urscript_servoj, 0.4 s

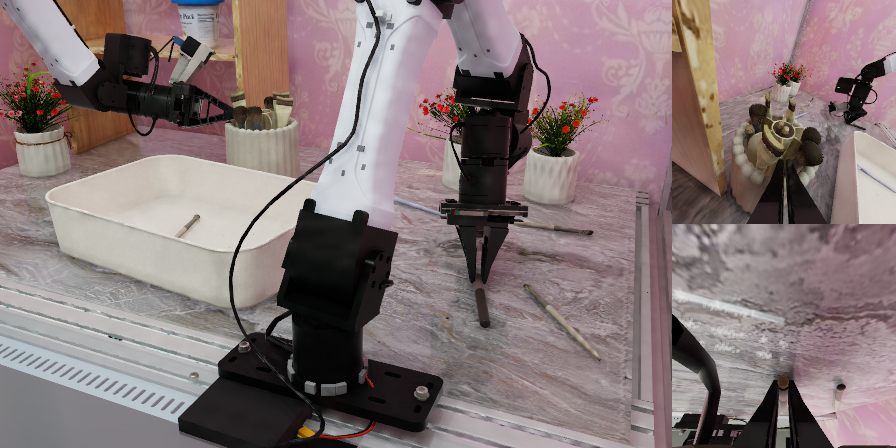R joints -10 115 72 -62 7 -27, 282 -382 14, -29 -9 -95, 30 -95 0, 11. L joints -8 119 61 42 55 -4, 468 96 132, 42 -89 -16, -84 -45 30, 4. Camera -438 -509 378, 84 38 -39, 41 -91 0
servoj([-0.1826, 2.0040, 1.2604, -1.0773, 0.1291, -0.4747]) # right
rq_move(225) # right
servoj([-0.1447, 2.0817, 1.0699, 0.7318, 0.9634, -0.0667]) # left
rq_move(245) # left

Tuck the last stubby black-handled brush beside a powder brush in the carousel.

servoj([-0.1705, 1.9265, 1.2963, -1.1774, 0.1180, -0.4568]) # right
rq_move(255) # right
servoj([-0.1450, 2.0991, 1.0678, 0.7027, 0.9632, -0.0694]) # left
rq_move(242) # left
